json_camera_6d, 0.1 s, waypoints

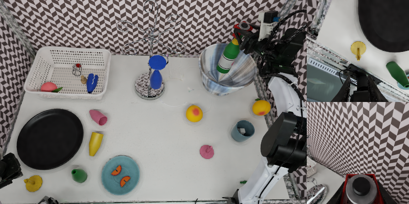R 327 -268 772, -50 -73 46, 86 -40 30, 48. L -441 239 666, -3 49 87, 78 -53 33, 31. Camera 851, 3 -49 -87
{"right": {"position": [0.327, -0.268, 0.772], "rotation": [0.039, -0.550, -0.834, 0.865, -0.400, 0.304], "gripper": 0.048}, "left": {"position": [-0.441, 0.239, 0.666], "rotation": [-0.623, -0.694, 0.361, 0.782, -0.532, 0.326], "gripper": 0.031}}

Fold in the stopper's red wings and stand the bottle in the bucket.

{"right": {"position": [0.318, -0.269, 0.749], "rotation": [0.000, -0.414, -0.910, 0.857, -0.470, 0.213], "gripper": 0.007}, "left": {"position": [-0.442, 0.238, 0.666], "rotation": [-0.622, -0.699, 0.353, 0.782, -0.533, 0.323], "gripper": 0.032}}
